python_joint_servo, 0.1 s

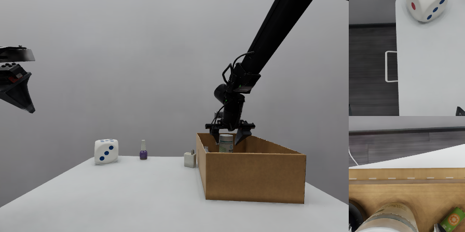R joints 15 125 87 -21 10 15, 513 -206 75, 50 -4 -87, -7 -100 1, 61. L joints 18 45 34 -33 16 15, 258 333 205, 70 -6 -71, -8 -100 0, 78. Camera -37 -12 194, 100 1 -3, 1 -100 -1
right.servo_j([0.259, 2.182, 1.512, -0.369, 0.170, 0.261])
right.gripper.move(0.061)
left.servo_j([0.307, 0.786, 0.586, -0.581, 0.271, 0.270])
left.gripper.move(0.078)

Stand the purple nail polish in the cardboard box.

right.servo_j([0.260, 2.165, 1.525, -0.395, 0.167, 0.256])
right.gripper.move(0.062)
left.gripper.move(0.079)
